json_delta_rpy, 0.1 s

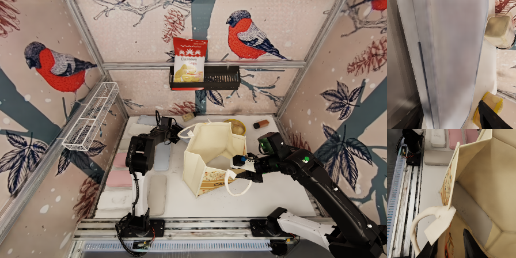R 154 -108 280, 11 70 -71, 99 -4 12, 31. L 543 153 36, 54 -45 -71, 56 -44 71, 66. Camera -124 58 887, 64 1 -77, 0 -100 -1

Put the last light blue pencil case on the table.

{"right": {"position": {"x": -2.0, "y": -2.8, "z": 6.2}, "rotation": {"roll": 0.0, "pitch": 0.2, "yaw": 0.0}, "grip": 0.45}, "left": {"position": {"x": -4.9, "y": 3.4, "z": -1.2}, "rotation": {"roll": 0.1, "pitch": -0.3, "yaw": -0.1}}}
